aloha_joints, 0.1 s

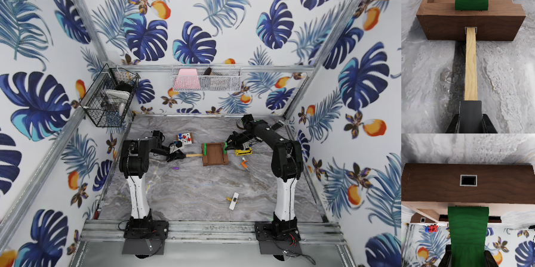R joints 13 124 101 -56 -43 103, 420 -95 102, -2 70 -71, -100 -6 -3, 30. L joints 1 125 77 -35 55 81, 399 172 26, 7 -82 -57, -100 -10 1, 20. Camera -137 54 907, 63 0 -78, 1 -100 0
[0.016, 2.174, 1.338, -0.606, 0.964, 1.416, 0.21, 0.222, 2.167, 1.764, -0.978, -0.753, 1.789, 0.32]

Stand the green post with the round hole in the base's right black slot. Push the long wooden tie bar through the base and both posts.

[-0.025, 2.187, 1.343, -0.554, 0.995, 1.382, 0.08, 0.222, 2.167, 1.764, -0.978, -0.753, 1.789, 0.19]
